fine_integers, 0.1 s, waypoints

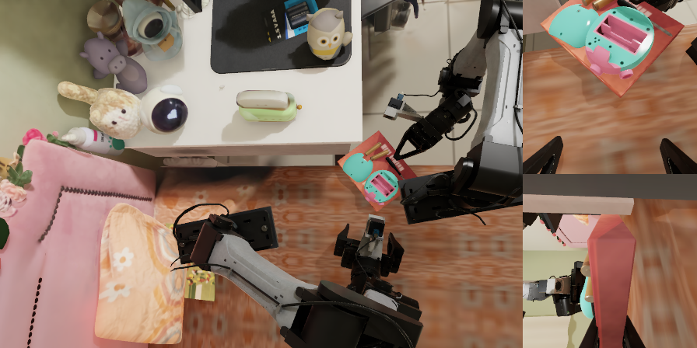R 112 -172 18, -49 87 -5, 4 -3 -100, 21. L -55 -63 35, 63 -25 -73, -39 -92 -1, 95. Camera -2 2 905, 15 18 -97, -18 -96 -21
11179,-17192,1842,-15761,-4327,3775,2071,-5505,-6296,3472,27486,-5604,10890,9460

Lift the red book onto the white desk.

10939,-17279,5410,-15104,-3672,4259,464,-5457,-6311,3515,27522,-5591,10895,9460
